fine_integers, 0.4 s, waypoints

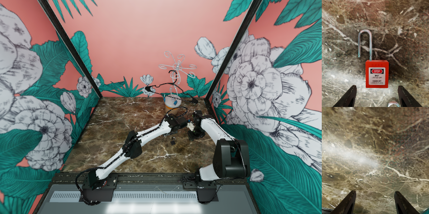R 253 -306 72, -2 -1 -100, 34 -94 0, 55. L 320 -125 46, 34 9 -93, 27 -96 1, 62. Camera -52 -61 799, 64 -1 -77, 0 -100 1
25273,-30589,7177,30908,5440,-259,5501,32006,-12463,4563,-30198,-4136,-5570,6197

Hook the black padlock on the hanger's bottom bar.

25271,-30589,7172,30909,5440,-273,5426,32315,-12238,1090,-30067,-3930,-5502,6208
